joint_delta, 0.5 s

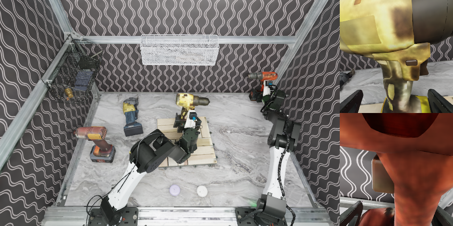R joints -19 161 126 27 -21 -11, 706 -504 83, 99 1 -14, 3 -99 15, 89. L joints -51 132 68 67 -53 11, 450 -10 136, 100 8 3, 8 -98 -16, 90. Camera -134 75 876, 63 0 -78, 0 -100 0

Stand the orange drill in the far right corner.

R488399306657483516501 L534551571460542496458
